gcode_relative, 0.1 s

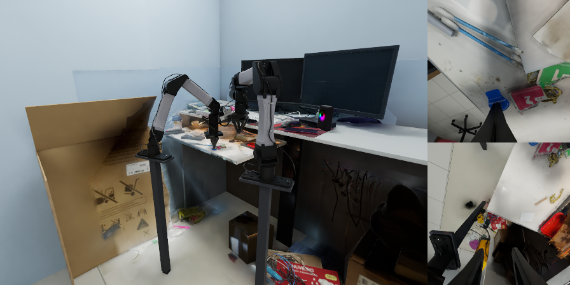R 199 -106 158, -1 2 -100, 100 10 0, 42. L 260 83 18, -1 1 -100, 66 -75 -1, 0. Camera -828 -527 450, 83 46 -31, 48 -88 -2

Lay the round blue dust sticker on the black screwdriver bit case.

T1 G91 G1 X0.0 Y0.0 Z0.0 A0.0 B0.0 C0.0 S42.1
T2 G91 G1 X-0.5 Y-1.0 Z-0.1
